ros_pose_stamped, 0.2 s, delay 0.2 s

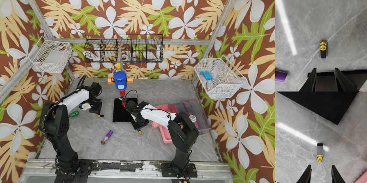R 236 -73 59, 5 2 -100, 51 -86 1, 33. L 346 219 69, 4 -6 -100, 100 -1 4, 34. Camera -127 -66 871, 64 1 -77, 2 -100 0
right_pose: {position: {x: 0.2360, y: -0.0734, z: 0.0588}, orientation: {x: -0.965, y: -0.263, z: -0.026, w: 0.004}}
right_gripper: {position: 0.0334}
left_pose: {position: {x: 0.3465, y: 0.2190, z: 0.0693}, orientation: {x: 0.711, y: 0.702, z: -0.005, w: 0.035}}
left_gripper: {position: 0.0339}

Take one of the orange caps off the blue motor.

right_pose: {position: {x: 0.2749, y: -0.0352, z: 0.1541}, orientation: {x: -0.897, y: -0.297, z: -0.315, w: 0.086}}
right_gripper: {position: 0.0424}
left_pose: {position: {x: 0.3778, y: 0.1771, z: 0.1650}, orientation: {x: 0.727, y: 0.597, z: 0.043, w: 0.337}}
left_gripper: {position: 0.0350}
